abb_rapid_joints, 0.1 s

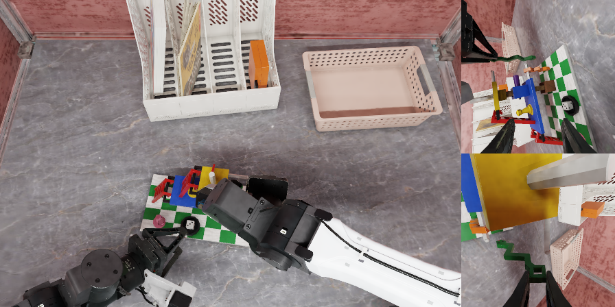R joints 60 87 67 -46 36 -32, 259 -58 163, 68 -2 -73, 73 -8 68, 18. L joints -52 32 12 -7 -4 79, 161 100 125, 58 -68 -46, -41 25 -88, 52. Camera 12 -6 847, 42 1 -91, 2 -100 -1
T_ROB_R: MoveAbsJ [59.9,87.4,66.9,-45.6,36.4,-32.5], vmax, fine, tool0;
T_ROB_R: g_MoveTo 17.5;
T_ROB_L: MoveAbsJ [-52.4,31.8,12.4,-7.4,-4.0,79.0], vmax, fine, tool0;
T_ROB_L: g_MoveTo 51.5;

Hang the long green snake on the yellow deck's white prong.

T_ROB_R: MoveAbsJ [60.3,89.0,68.0,-42.7,38.2,-32.8], vmax, fine, tool0;
T_ROB_R: g_MoveTo 0.0;
T_ROB_L: g_MoveTo 53.0;
